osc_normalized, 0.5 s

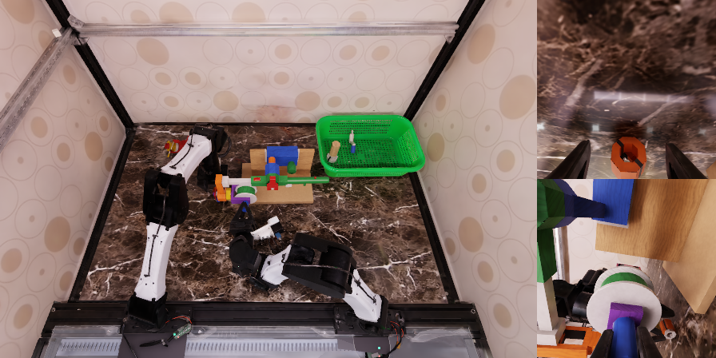R 297 58 123, 100 1 -1, 0 -15 -99, 18. L 430 176 21, -16 -1 -99, 5 -100 0, 60. Camera -89 -15 912, 53 0 -85, 0 -100 0

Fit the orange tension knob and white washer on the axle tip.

[0.000, 0.001, 0.002, 0.000, 0.000, 0.000, 0.75, -0.001, 0.001, 0.011, 0.001, -0.004, 0.001, -0.32]
